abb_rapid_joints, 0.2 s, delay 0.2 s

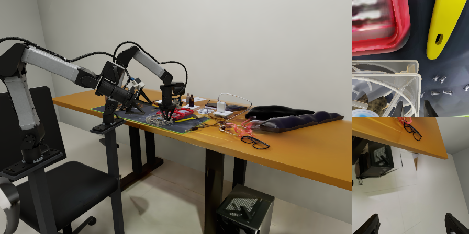R joints 37 84 58 -4 5 -48, 368 27 218, 74 45 -50, 66 -34 67, 76. L joints 36 108 70 -52 0 -31, 268 424 35, 0 0 -100, 92 -40 0, 24. Camera 855 -764 486, -39 87 -32, 91 41 0
T_ROB_R: MoveAbsJ [36.6,84.4,57.7,-3.7,5.0,-48.1], vmax, fine, tool0;
T_ROB_R: g_MoveTo 75.9;
T_ROB_L: MoveAbsJ [36.0,108.4,69.7,-51.5,-0.1,-30.8], vmax, fine, tool0;
T_ROB_L: g_MoveTo 24.1;

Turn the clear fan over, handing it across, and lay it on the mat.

T_ROB_R: MoveAbsJ [39.0,86.4,56.3,2.3,5.1,-50.6], vmax, fine, tool0;
T_ROB_R: g_MoveTo 76.4;
T_ROB_L: MoveAbsJ [36.0,108.4,69.7,-51.4,0.0,-30.8], vmax, fine, tool0;
T_ROB_L: g_MoveTo 0.0;
